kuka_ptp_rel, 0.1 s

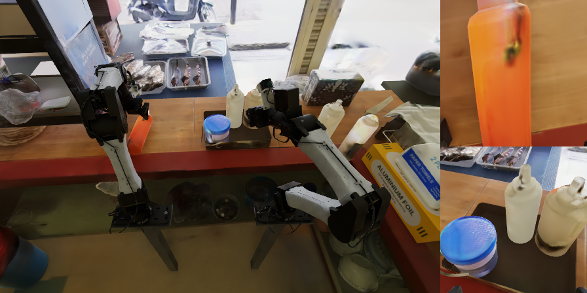R joints 20 45 50 -33 1 0, 271 -164 272, 83 29 -47, 33 -94 0, 80. L joints 13 108 96 -69 6 19, 387 333 140, 18 -6 -98, -12 -99 4, 93. Camera -342 -4 796, 65 -3 -76, -3 -100 1

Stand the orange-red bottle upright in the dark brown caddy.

R: GRIP(79.7)
L: PTP_REL {A1 -0.02, A2 0.11, A3 0.20, A4 -0.27, A5 0.04, A6 0.10}
L: GRIP(94.1)
